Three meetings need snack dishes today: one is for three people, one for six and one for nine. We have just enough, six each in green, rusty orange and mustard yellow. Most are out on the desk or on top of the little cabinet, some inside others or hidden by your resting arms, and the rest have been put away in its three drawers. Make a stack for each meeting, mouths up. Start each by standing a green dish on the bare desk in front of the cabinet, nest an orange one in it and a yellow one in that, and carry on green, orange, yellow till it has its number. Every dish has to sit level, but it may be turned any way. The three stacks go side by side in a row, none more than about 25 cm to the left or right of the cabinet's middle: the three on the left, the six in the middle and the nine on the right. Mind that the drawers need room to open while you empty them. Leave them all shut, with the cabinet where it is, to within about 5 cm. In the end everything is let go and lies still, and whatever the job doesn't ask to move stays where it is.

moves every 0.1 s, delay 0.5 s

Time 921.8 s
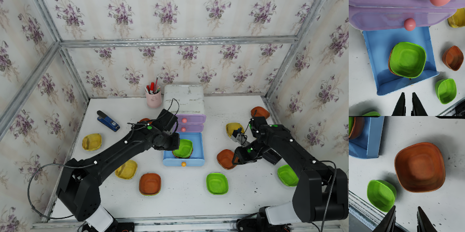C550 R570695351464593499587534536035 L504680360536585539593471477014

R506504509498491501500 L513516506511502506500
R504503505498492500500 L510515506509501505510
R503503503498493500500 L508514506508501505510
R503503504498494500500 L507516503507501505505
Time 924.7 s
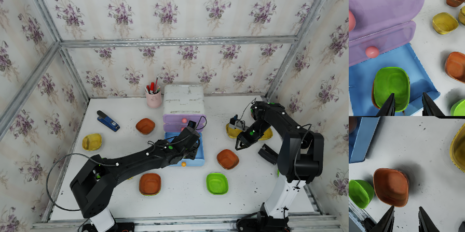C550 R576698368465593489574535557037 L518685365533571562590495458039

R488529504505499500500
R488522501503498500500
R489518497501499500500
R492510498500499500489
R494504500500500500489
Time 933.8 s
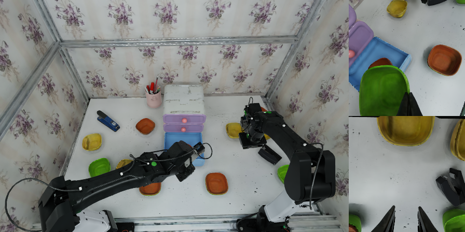C550 R588694370510599513598488513035 L515678336551573545550518415003

R519500521500497492500 L505508488508515499498
R519500525500497492500 L504512487507515499498
R516501519500498494500 L504508490506512498498
R514501515500498494505 L505505494505510497498
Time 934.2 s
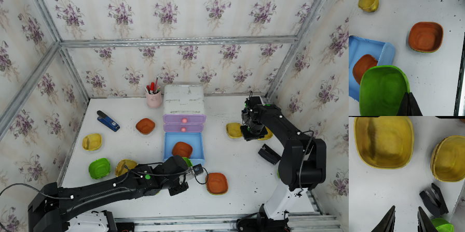C550 R594695381519597516597479515035 L511687324552578535525525407003

R513500513500499495505 L506502495505509496498
R513500514500499495500 L505502495504508497498
R513501513500499495500 L505502495504507497498
R512501512500499496500 L505502495504507497498
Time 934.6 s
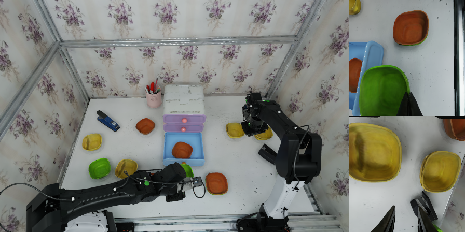C550 R597695387523596517595474517035 L510693320553579530511529405003

R511501511500499496500 L504503495504506497498
R511501512500499496500 L504504496503506497498
R510501511500499496500 L504502496503506497498
R509501508499499496500 L505499498503504496498
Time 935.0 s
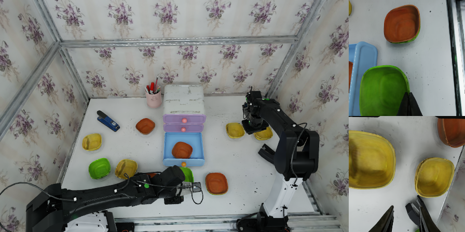C550 R599695390526595518594471518039 L510695319554579528505531405003

R508501506499500497500 L505498499503503496498
R508500505 L505497500502502496498
R507501504 L505496500502502496498
R507501502 L505496500502502496498
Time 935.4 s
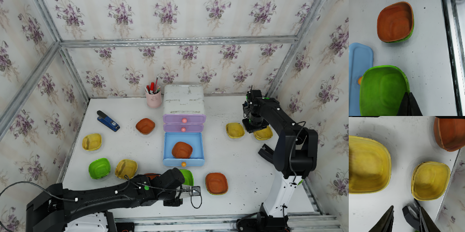C550 R601695392527594518593470519039 L510698317554580526500532405003

R506502500 L505496500502502496498
R503501499 L504497500502501497498
L503497500
L502497500
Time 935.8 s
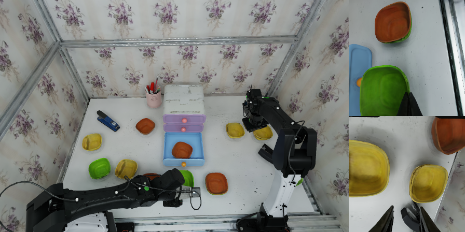C550 R601695394528594519593468519039 L510698317555580526499532405003

hold
hold
hold
hold
